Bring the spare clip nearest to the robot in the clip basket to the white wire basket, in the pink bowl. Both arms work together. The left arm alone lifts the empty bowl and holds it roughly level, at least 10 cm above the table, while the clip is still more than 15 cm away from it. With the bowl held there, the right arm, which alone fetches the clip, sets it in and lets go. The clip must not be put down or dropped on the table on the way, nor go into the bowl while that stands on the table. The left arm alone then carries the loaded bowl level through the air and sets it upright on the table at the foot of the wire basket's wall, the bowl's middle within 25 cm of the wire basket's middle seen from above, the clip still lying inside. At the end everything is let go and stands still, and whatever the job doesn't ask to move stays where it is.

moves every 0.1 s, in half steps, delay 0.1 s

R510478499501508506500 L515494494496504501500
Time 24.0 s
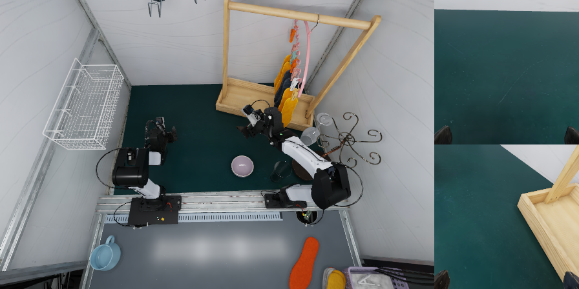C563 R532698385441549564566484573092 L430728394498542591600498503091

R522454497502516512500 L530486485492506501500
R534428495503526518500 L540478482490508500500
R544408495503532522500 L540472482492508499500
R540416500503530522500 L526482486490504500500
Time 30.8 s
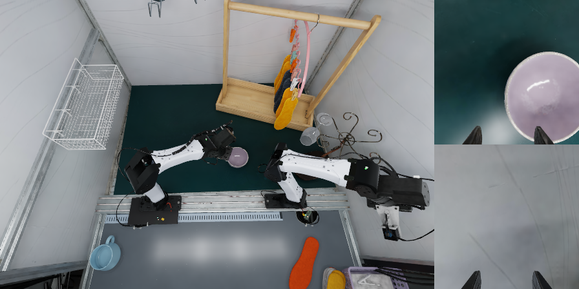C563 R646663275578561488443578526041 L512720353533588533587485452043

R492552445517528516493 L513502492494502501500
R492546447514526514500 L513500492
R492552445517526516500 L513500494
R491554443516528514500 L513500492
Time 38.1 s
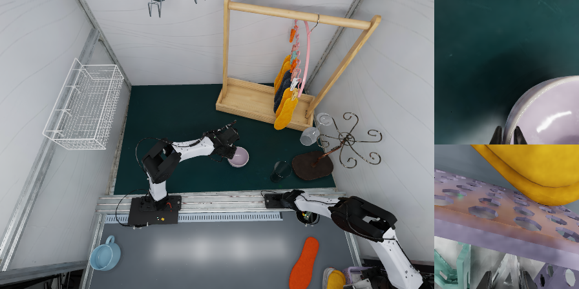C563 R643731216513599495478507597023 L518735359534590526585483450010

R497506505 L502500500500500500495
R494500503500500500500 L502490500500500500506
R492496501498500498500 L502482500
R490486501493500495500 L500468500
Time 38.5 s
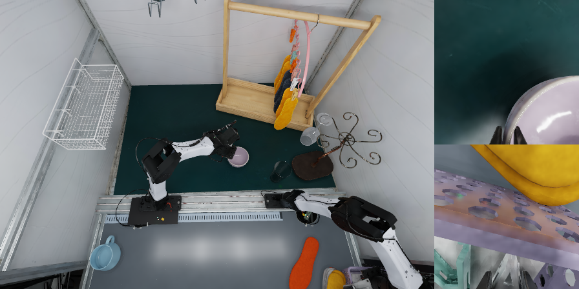C563 R643731216513599495478507597023 L518735359534590526585483450010

R486476500491500493500 L500452502
R484462498486500490500 L499432504
R482448499484498488500 L501410508503500495500
R484430498480498485500 L500388512505500491500
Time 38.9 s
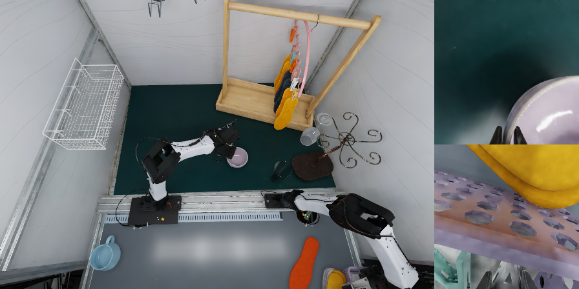C563 R641730217515599492480511597023 L516732358530593523586485451010

R493410495473494482500 L494372513507500491500
R500394502466492477500 L484360517508500489500
R500388512462492475500 L476358516506500489500
R498398525464492477500 L468370515505500491500
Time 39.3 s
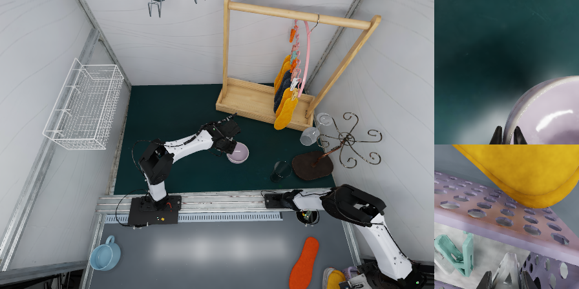C563 R638722220521596483480521596023 L515718361531592525586485451010

R497406531466492479500 L465382511503502493500
R502430516475494483500 L474414504503502493500
R509448505482494489500 L485438496503504493500
R513460494484494490500 L493454493505504491500
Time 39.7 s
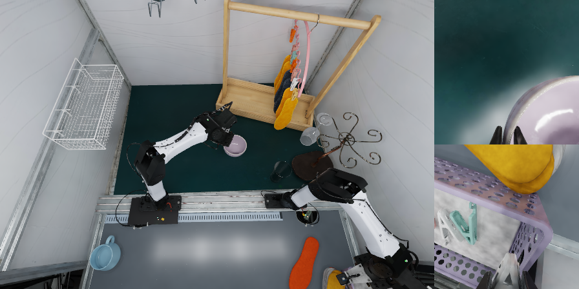C563 R636715224526593475481530594024 L511709363530592524586485452010

R513466494487494492500 L499454496505502491500
R513466494487494492500 L502452502506502489500
R514464496487494492500 L504452501506502489500
R512466496489496494500 L507454503508502487500
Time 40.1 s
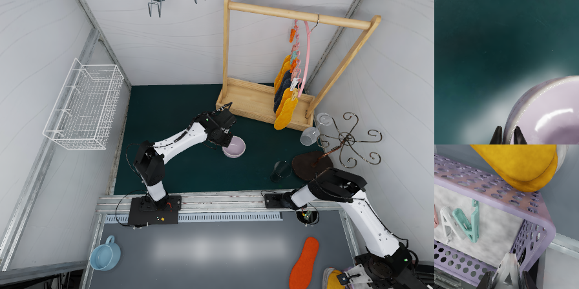C563 R637714223527593474481532593024 L510708362529593523586485451010

R508472497491496495500 L507462505506500489500
R503482495495498497500 L505480505505500493500
R503490495 L505496507
R503492495 L503506504
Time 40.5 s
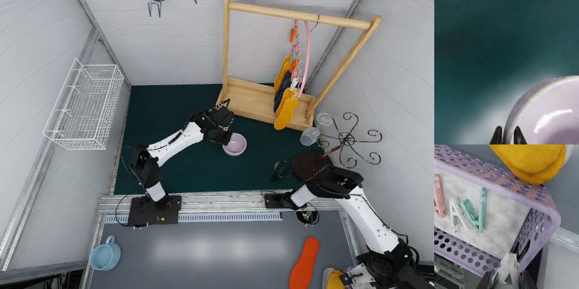C563 R637711224529591472480535592024 L511703362534590526585482450010

R503492495 L503506504
R503494495 L503506504
L503508504
L500508502
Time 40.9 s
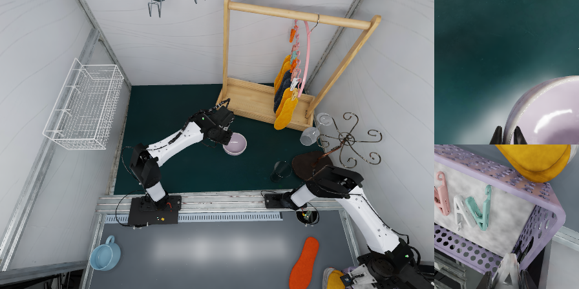C563 R638710223530591470480536591024 L511702362535590527585482450010

L500508500
L498510500
L498510498
L498510498
L498510498
L498510498
L498508498
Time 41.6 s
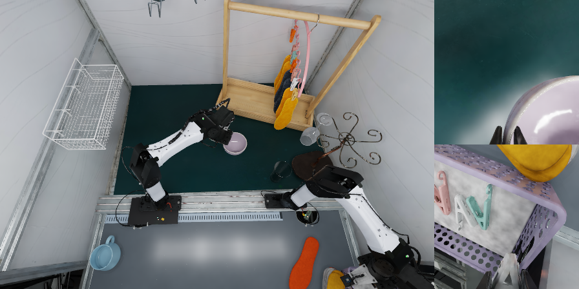C563 R638710223530591471480536591024 L511702362535590527585482450010

L498506498
L500504500
hold
hold
hold
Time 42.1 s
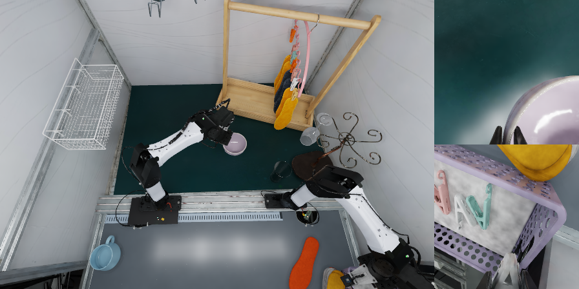C563 R638710223530591471480536591023 L511703362534590526585482450010

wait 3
R491484522498494500500 L498498500500496500500
R482466543496486499500 L496498503500494500500
R477446564493478497500 L496498503500492500500
R475436579493472495500 L496498503500492500500
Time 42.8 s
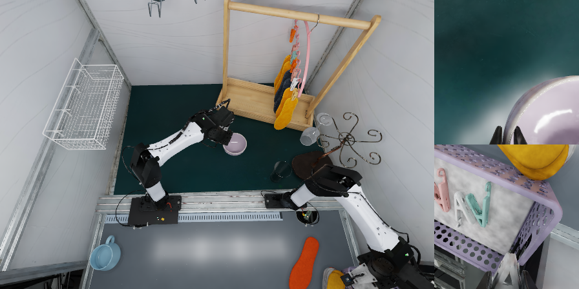C563 R637706226533589470478539589023 L511703362534590526585482450010

R476446584496472499500 L496498503500490500500
R483460588500470500500 L494498503500490500500
R489462591502468500500 L494498503500488502500
R493456590500466498500 L494498503500488502500
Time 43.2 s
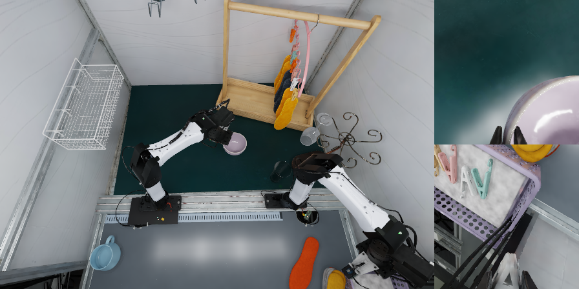C563 R635696236540587471468543584023 L511703363534590527586482453010

R495462572499474496500 L494498503500490502500
R498452567497474494500 L496496503500490502500
R500448569497472492500 L496496501500490502500
R504440578497468490500 L496496503500490502500
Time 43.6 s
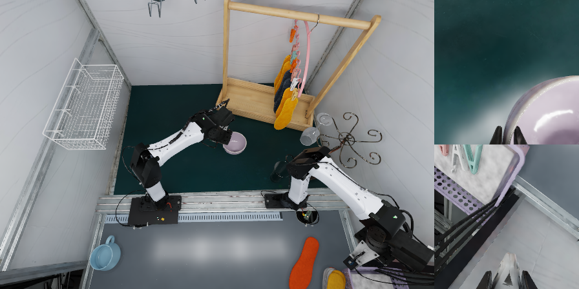C563 R635688246545585475459545579023 L510704363532590528588482456010

R502452564497474492500 L496494503502490500500
R502452566499474492500 L496494503502490500500
R504452568499474492500 L496494503502490500500
R508444578499470490500 L496494503502488500500
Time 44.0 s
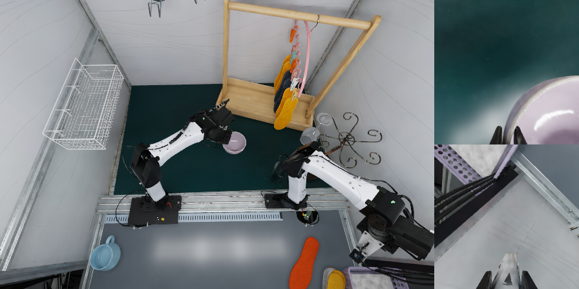C563 R636681253552583479453549573023 L510704363532591529589482459010

R504454564497476490500 L496494503502490500500
R502452564497476490500 L496494503502490502500
R502452566497474490500 L496494503502488502500
R507442574496470488500 L496492503502486502500
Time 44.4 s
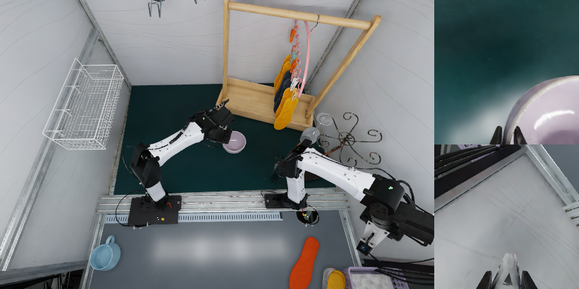C563 R638672264559579485446553565023 L509704364530590530591482463010

R503454560496476488500 L494492503502488500500
R501456563496476488500 L496492503502488500500
R500456567498474488500 L496492503502488500500
R505444576496470486500 L494492503502486502500
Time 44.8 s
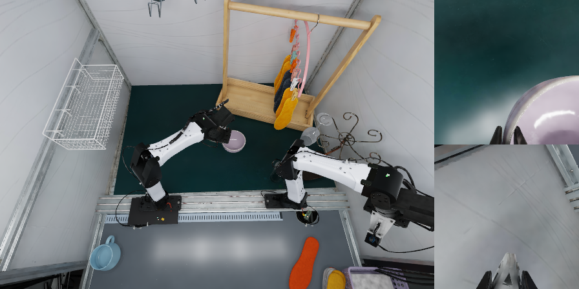C563 R640664273566575492441558556023 L509704365529590531593482467010

R500454557498478488500 L496492503502488502500
R499458559499478490500 L496492503502488502500
R497460563500476490500 L496490503502486502500
R499454577500470488500 L496490503502484502500
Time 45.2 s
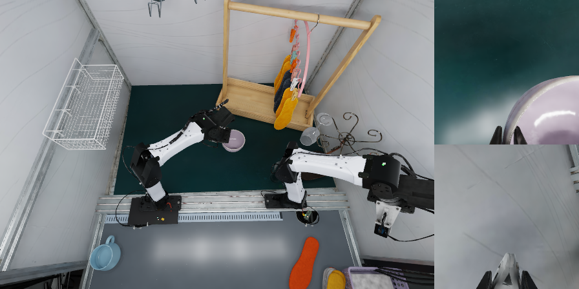C563 R641655283571570500437563546023 L508704365527591532594482472010

R498454579500470488500 L497488505502482502500
R496460581502468490500 L497486507504482499500
R493466574503472491500 L497484507504482499500
R487470573503472491500 L497484507504482499500
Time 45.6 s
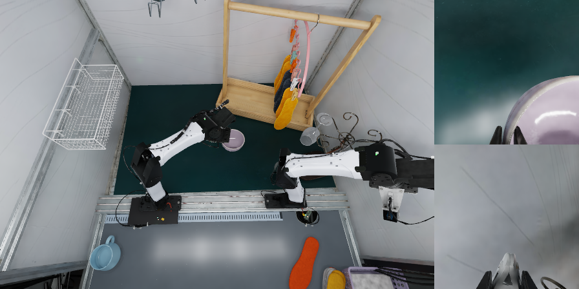C563 R641647297575565515435568533023 L507704365524591533596482478010

R483472575501470492500 L497484507504480499500
R484478565501474494500 L497484507504482501500
R479482564501472496500 L497486507504480501500
R476486566502470498500 L495486507504478501500
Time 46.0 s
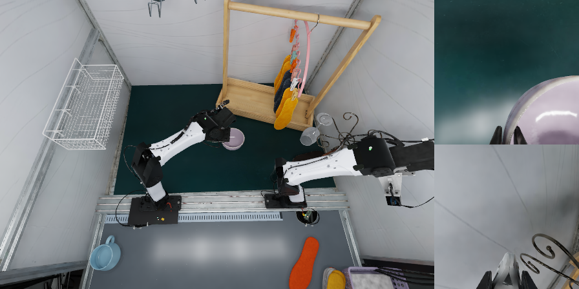C563 R638643309573562530432571520023 L507704366522591535597482485010

R479492560500474498500 L495486507504480501500
R473496563500472500500 L495486507506478501500
R469498563500472500500 L495486509506478501500
R472496553500476500500 L495486507506480501500
